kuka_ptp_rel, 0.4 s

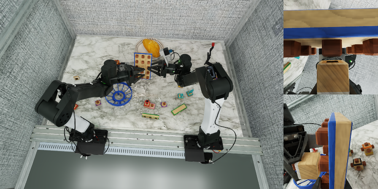R joints 19 118 54 67 -68 26, 361 -7 169, 3 100 1, 91 -3 -40, 27. L joints -26 84 33 38 37 -102, 309 35 190, 42 -89 -18, 38 -1 93, 31. Camera -173 11 865, 46 3 -89, 6 -100 0

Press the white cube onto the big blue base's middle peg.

R: GRIP(0.0)
L: PTP_REL {A1 -0.36, A2 0.19, A3 0.01, A4 0.30, A5 -0.50, A6 -0.13}
L: GRIP(0.0)
